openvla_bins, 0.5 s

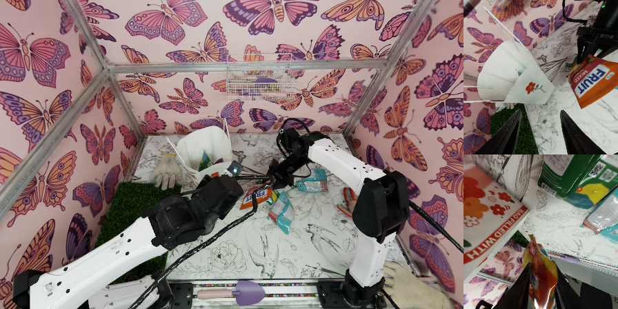R 129 115 734, -60 64 47, 75 66 4, 31. L -35 96 578, 14 -21 97, 82 58 1, 57. Camera 798, -1 -64 -77

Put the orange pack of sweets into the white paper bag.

99 160 105 107 133 122 72 139 167 119 148 142 159 182
